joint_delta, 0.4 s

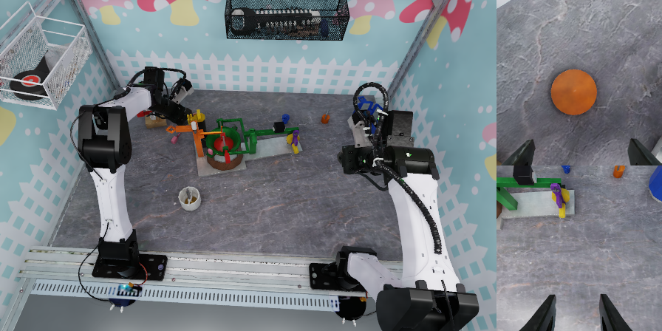R joints -2 55 63 -60 -12 -10, 252 -277 234, 60 19 -78, 23 -97 -6, 36. L joints -1 125 98 -33 22 30, 531 231 70, 46 -38 -81, -61 -79 3, 75. Camera -198 -32 845, 56 2 -83, 5 -100 1

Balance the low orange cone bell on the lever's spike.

R413540548419500425501 L491534516534490483501
